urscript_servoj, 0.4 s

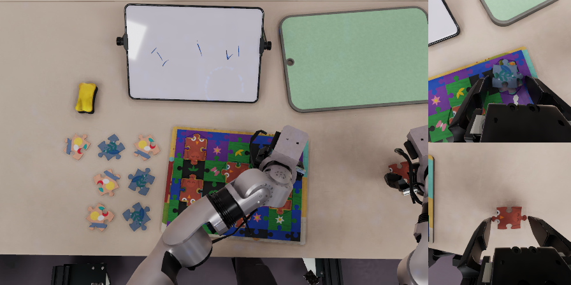R joints -69 -74 68 49 45 47 58, 282 -380 46, 27 8 -96, 24 -97 -1, 67. L joints -77 -13 -45 50 -76 46 46, 328 -141 18, 51 -24 -83, -43 -90 0, 67. Camera 151 -1 859, 24 0 -97, -2 -100 -1
servoj([-1.1974, -1.2934, 1.1910, 0.8615, 0.7802, 0.8257, 1.0133]) # right
rq_move(56) # right
servoj([-1.3382, -0.2233, -0.7881, 0.8714, -1.3294, 0.8033, 0.8014]) # left
rq_move(59) # left

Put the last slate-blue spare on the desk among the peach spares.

rq_move(75) # right
servoj([-1.3350, -0.2196, -0.7912, 0.8626, -1.3299, 0.8057, 0.8009]) # left
rq_move(102) # left
